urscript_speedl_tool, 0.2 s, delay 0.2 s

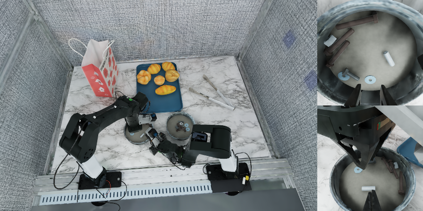R -78 884 330, -72 29 63, 66 3 75, 0. L -142 882 372, -2 100 -1, 29 0 -96, 26. Camera 935, -2 87 50, 100 2 0

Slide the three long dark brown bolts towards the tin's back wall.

speedl(in_tool([0.000, 0.000, 0.000, 0.00, 0.00, 0.00]), a=5) # right
rq_move(255) # right
speedl(in_tool([0.001, -0.007, 0.002, 0.01, 0.01, -0.03]), a=5) # left
rq_move(182) # left
